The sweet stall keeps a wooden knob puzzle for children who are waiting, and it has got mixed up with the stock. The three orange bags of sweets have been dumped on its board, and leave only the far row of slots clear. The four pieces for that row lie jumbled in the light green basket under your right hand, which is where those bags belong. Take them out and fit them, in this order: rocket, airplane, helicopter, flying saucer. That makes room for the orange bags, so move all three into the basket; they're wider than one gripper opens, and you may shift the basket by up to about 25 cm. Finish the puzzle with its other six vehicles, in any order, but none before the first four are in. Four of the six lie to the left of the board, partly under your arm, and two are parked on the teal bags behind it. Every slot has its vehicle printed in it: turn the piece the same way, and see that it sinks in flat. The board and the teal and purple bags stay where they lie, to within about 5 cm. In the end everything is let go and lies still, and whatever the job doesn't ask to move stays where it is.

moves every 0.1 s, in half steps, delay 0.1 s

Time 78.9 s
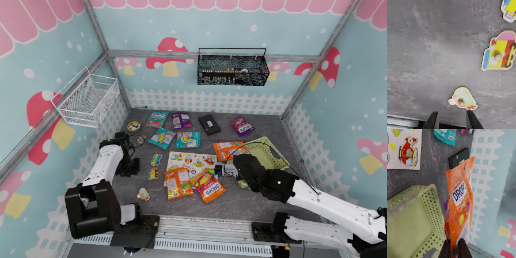C551 R549653341489557581489418556009 L428687331500600499598500521028

R603506520459472480500
R597508523459470482500
R592508525459468486500
R572530526463466490500
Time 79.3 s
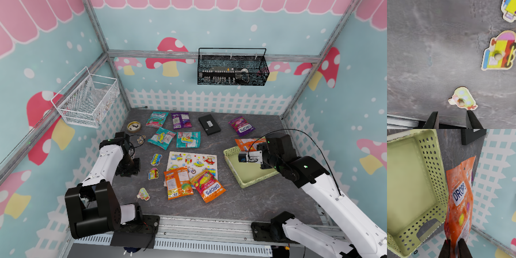C551 R578649349501571570486431570009 L428687331500600499598500521028

R555550523468464494500
R517576511476464499500
R486584507484466503500
R466586504490470507500
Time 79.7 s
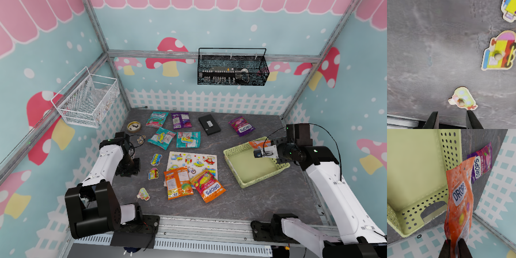C551 R590654351503579561480440578009 L428687331500600499598500521028

R466582506494476508500
R470552510498482508500
R473528514503484510500
R475512513503486510500
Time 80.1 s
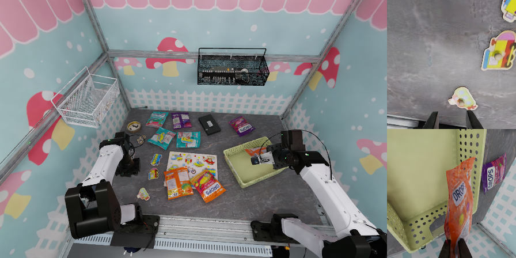C551 R589664350500582558476444579009 L428687331500600499598500521028

R474514509501486510500
R474516505498486508500
R474518503498486508500
R478518501496488508500
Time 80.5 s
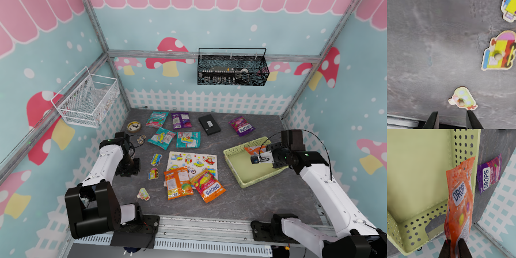C551 R588664352498580560475442577009 L428687331500600499598500521028

R482516499496490506500
R488508501498494504500
R494504500
hold
